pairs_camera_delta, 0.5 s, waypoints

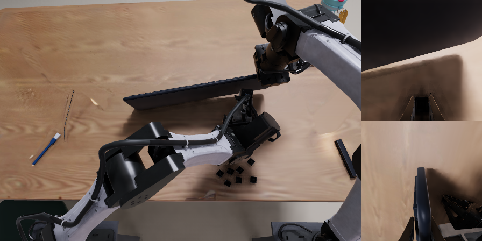R 221 -122 678, 10 15 98, 13 98 -17, 18. L 180 -22 787, 17 -50 85, 99 12 -12, 17. Camera 720, -6 -44 -90

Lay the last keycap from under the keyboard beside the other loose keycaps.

R: position x=+0 y=+0 z=+0 grip=-4 | L: position x=-7 y=+46 z=-63 rotation rx=-8.0 ry=+3.8 rz=+16.8 grip=-5
